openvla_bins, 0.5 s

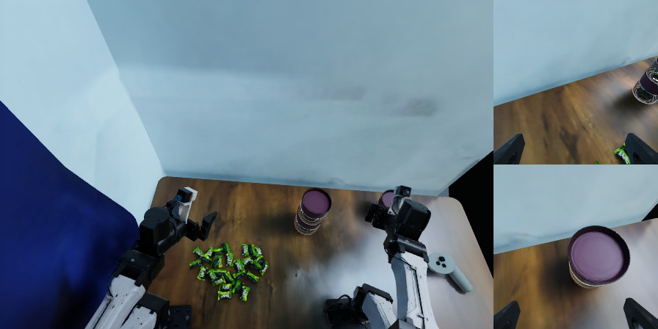R 466 153 887, 28 -24 93, 94 26 -22, 95. L -137 132 806, 50 -40 77, 85 38 -36, 93. Camera 959, 0 -57 -82

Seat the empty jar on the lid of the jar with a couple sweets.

140 143 147 143 138 139 255 80 115 111 120 103 102 255
